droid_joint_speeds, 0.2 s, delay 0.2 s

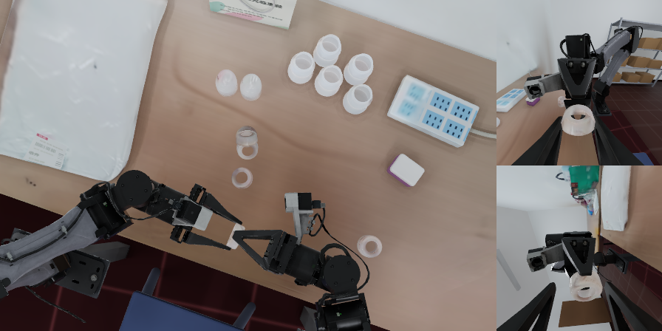R joints 30 60 29 26 -56 89, 182 -36 248, 5 100 -5, -8 -5 -100, 71. L joints -39 74 35 36 56 -1, 182 -13 243, -9 -99 -5, -99 9 8, 44. Camera 208 -39 1412, 8 3 -100, 33 -94 0

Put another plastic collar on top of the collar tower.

[0.00, 0.02, -0.01, 0.04, 0.00, 0.04, 0.21, 0.00, -0.01, 0.01, -0.02, 0.01, 0.02, 0.64]
